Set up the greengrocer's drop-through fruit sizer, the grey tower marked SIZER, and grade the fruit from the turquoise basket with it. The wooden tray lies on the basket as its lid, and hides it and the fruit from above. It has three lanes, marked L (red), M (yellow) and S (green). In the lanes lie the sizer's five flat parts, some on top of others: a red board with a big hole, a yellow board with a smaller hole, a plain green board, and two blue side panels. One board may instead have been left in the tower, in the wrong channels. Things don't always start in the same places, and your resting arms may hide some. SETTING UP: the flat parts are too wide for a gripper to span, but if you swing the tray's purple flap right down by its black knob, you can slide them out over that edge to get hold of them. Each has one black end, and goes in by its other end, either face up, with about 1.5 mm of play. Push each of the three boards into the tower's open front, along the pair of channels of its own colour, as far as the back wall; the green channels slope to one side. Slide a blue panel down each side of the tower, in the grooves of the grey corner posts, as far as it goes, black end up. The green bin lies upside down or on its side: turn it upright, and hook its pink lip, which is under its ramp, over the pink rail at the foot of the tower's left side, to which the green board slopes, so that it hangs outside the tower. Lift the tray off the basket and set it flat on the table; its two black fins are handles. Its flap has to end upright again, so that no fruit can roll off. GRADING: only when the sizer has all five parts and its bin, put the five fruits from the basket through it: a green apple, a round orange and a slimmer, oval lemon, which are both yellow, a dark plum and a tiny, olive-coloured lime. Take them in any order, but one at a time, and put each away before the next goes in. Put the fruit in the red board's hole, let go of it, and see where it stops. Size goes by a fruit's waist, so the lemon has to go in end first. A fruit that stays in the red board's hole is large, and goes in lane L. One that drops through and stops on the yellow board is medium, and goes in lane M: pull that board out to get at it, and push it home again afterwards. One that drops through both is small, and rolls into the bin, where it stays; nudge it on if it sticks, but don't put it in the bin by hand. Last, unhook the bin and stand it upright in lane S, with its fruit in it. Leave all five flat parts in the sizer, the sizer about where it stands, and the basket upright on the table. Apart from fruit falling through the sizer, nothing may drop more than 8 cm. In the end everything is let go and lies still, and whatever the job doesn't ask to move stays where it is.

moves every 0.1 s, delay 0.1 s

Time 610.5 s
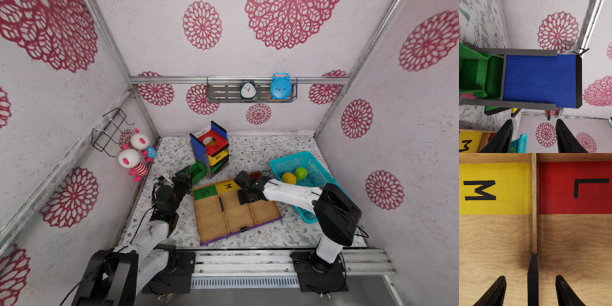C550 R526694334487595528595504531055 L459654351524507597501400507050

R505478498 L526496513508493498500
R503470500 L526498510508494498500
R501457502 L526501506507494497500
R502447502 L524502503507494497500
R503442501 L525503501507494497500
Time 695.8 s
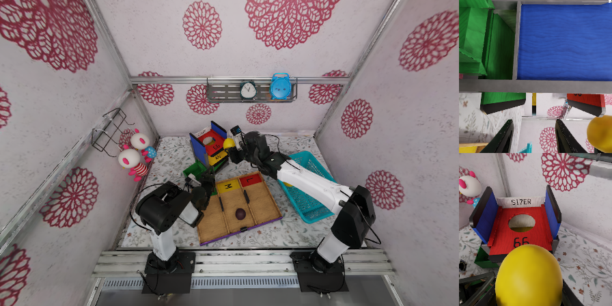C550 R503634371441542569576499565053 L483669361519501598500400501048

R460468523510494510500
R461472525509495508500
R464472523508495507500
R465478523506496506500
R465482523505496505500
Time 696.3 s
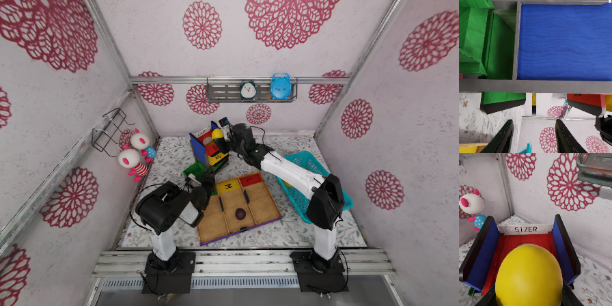C550 R490631382437534570574499567053 L483669361519501598500400501048

R469483518504496504500
R474492513503496503500
R478499508502496503500
R481502506503496503500
R483505503503496504500
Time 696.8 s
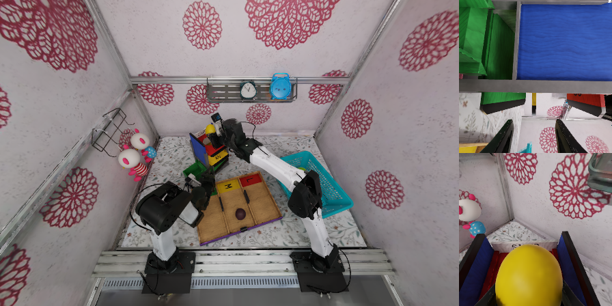C550 R482633391437533570574499567053 L483669361519501598500400501048

R486503501504496504500
R486499500505496505500
R486498500505496505500
R487495499505497505500
R488496499504497505500
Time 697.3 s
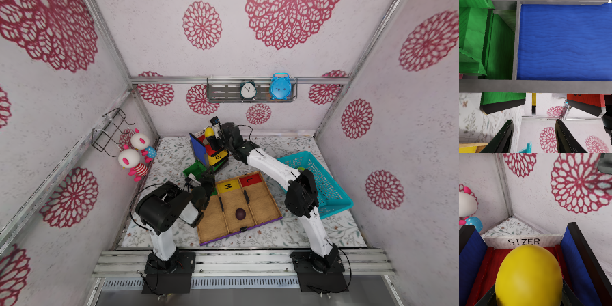C550 R480639392437535570574499567053 L483669361519501598500400501048

R488496499504497505500
R488497499504496505500
R488498500504496505500
R488500500504496505500
R489497500504497505500
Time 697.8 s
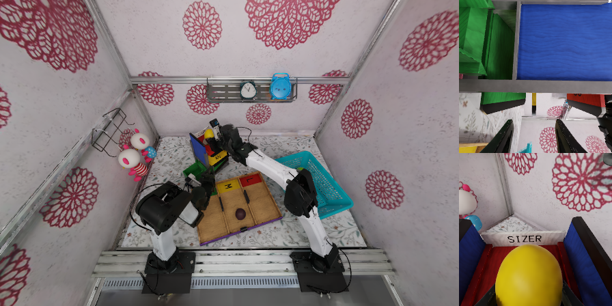C550 R480641393437534570574499568053 L483669361519501598500400501048

R490495499504497504500
R490494499503497504500
R490494498503497504500
R490493498503497504500
R490493498503497504500
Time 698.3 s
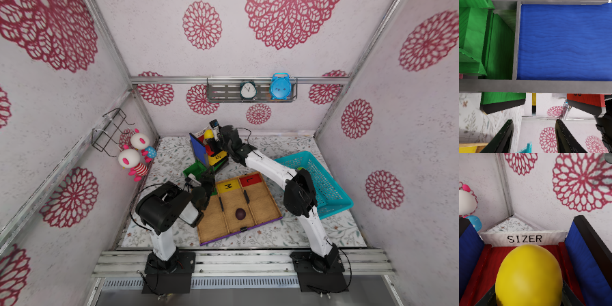C550 R479642393436533570574499568053 L483669361519501598500400501048

R492493498503497504500
R494493498502498503500
R497493499502498502500
R499496500
R500497500
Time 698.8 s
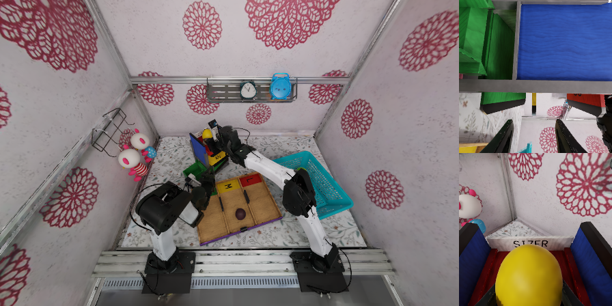C550 R477641392434529569572499570053 L483669361519501598500400501048

hold
hold
hold
R501500500500501500518
R501500500500501500518
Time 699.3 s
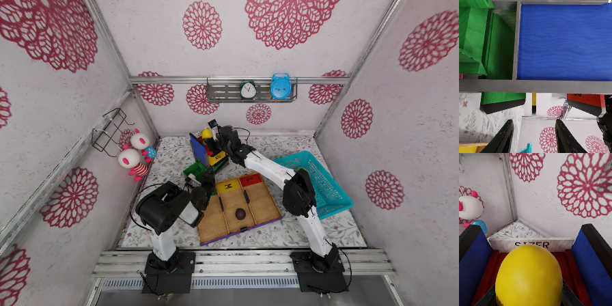C550 R477641392433529569571499570056 L483669361519501598500400501048

R501500500500501500510
hold
hold
hold
hold
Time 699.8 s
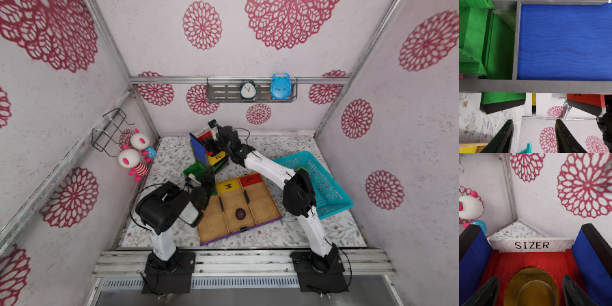C550 R477641392433529569571499570070 L483669361519501598500400501048

hold
R500498500
R500498500
R500498500
R500498500
R500498500
R500498500
R500498500
R501498500
R501498500
R500498500
R501498500
R501498500
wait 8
L502500507
L503500514
L504499518
L502500513
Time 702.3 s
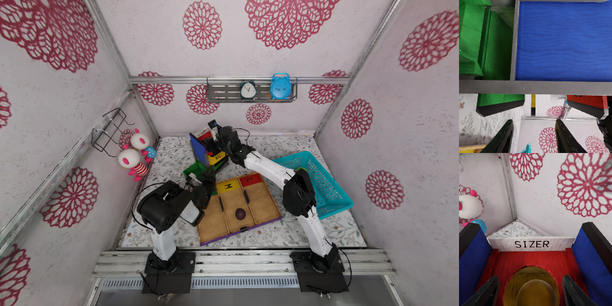C550 R477641392433529569572499570070 L484668363519500598500400500048

L500503511499500501500
R500498500 L500505510
L501505512
R500498500 L501503512
R500498500 L501503512
